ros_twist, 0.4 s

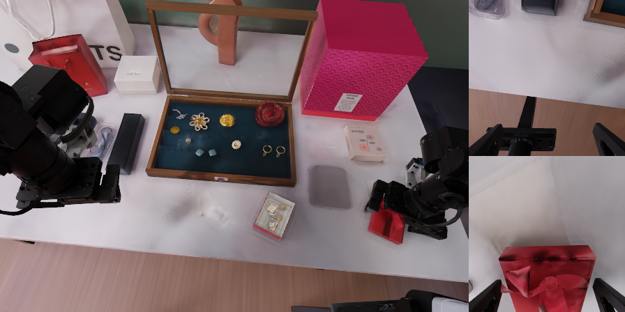R 200 -371 17, 0 0 -100, -51 -86 0, 94. L 224 239 132, -1 0 -100, 3 -100 0, 94. Camera 55 -1 553, 51 -5 -86, -5 -100 3

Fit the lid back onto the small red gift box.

right_twist: {linear: {x: 0.001, y: 0.000, z: 0.000}, angular: {x: 0.00, y: 0.00, z: 0.00}}
right_gripper: {position: 0.059}
left_twist: {linear: {x: -0.001, y: 0.001, z: 0.001}, angular: {x: 0.01, y: 0.00, z: -0.01}}
left_gripper: {position: 0.094}
